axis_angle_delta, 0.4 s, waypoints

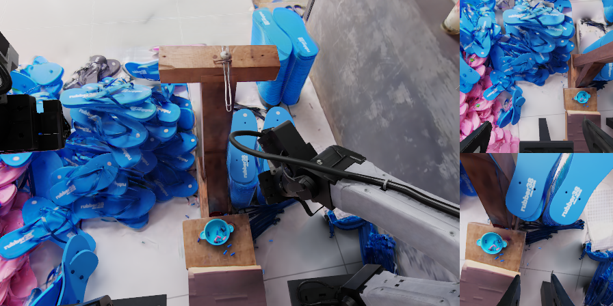R 252 -115 338, 33 5 -94, 23 -97 3, 29. L 271 285 580, 45 0 -89, 1 -100 1, 92. Camera 23 41 951, 46 -9 -88, -10 -99 5

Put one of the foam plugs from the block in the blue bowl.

right position: -6.5 7.6 -14.0; rotation: -0.13 0.42 0.90 4.1; gripper: 3.0
